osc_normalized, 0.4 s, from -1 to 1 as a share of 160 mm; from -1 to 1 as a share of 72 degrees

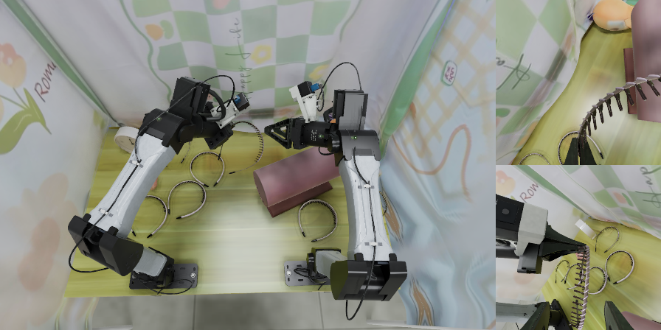R 293 -96 352, 38 86 -35, 53 -51 -67, 48. L 341 14 303, 47 -51 -72, -86 -46 -23, 3. Camera -111 -38 954, 46 1 -89, -2 -100 -2

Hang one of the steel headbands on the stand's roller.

[0.079, 0.181, -0.077, -0.004, 0.006, -0.003, -0.05, 0.000, 0.000, 0.000, 0.000, 0.000, 0.000, 1.00]
